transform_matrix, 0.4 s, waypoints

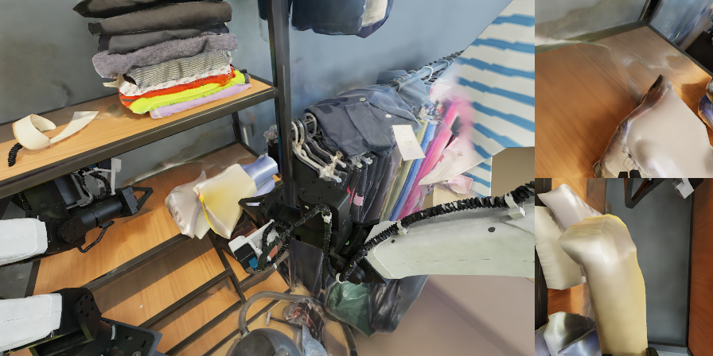R 270 171 130, 32 94 -12, 5 11 99, 18. L 306 463 106, 91 -15 -39, -1 -94 34, 2. Camera -4 25 477, 71 23 -67, 21 -97 -11
right matrix: -0.945 0.046 0.323 0.270 0.326 0.109 0.939 0.171 0.008 0.993 -0.118 0.130; gripper: 0.018
left matrix: 0.416 -0.013 0.909 0.306 0.300 -0.942 -0.151 0.463 0.859 0.335 -0.388 0.106; gripper: 0.002

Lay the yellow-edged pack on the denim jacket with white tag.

right matrix: -0.903 0.007 0.430 0.268 0.430 0.019 0.903 0.115 -0.002 1.000 -0.020 0.178; gripper: 0.000
left matrix: 0.477 0.095 0.874 0.286 0.338 -0.937 -0.083 0.464 0.811 0.335 -0.479 0.087; gripper: 0.001
